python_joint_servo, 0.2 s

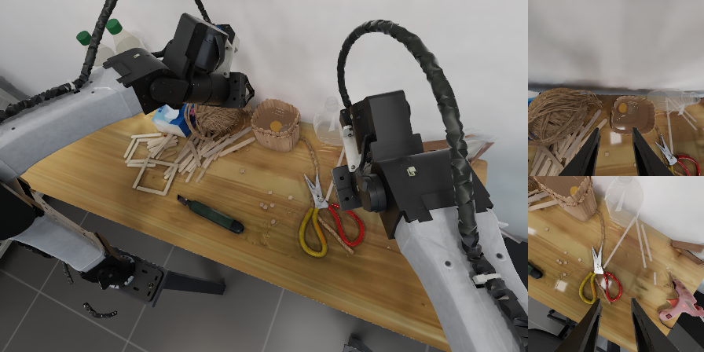R joints 28 84 73 -55 -1 -3, 304 -145 169, 36 21 -91, 52 -85 0, 40. L joints -25 102 87 -38 -9 -26, 438 131 177, 61 -11 -78, 1 -99 15, 42. Camera 91 -140 651, 33 29 -90, 35 -92 -17
right.servo_j([0.488, 1.472, 1.282, -0.954, -0.024, -0.056])
right.gripper.move(0.040)
left.servo_j([-0.442, 1.779, 1.520, -0.660, -0.162, -0.456])
left.gripper.move(0.042)

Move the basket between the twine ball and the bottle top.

right.gripper.move(0.038)
left.servo_j([-0.528, 1.657, 1.540, -0.931, -0.249, -0.500])
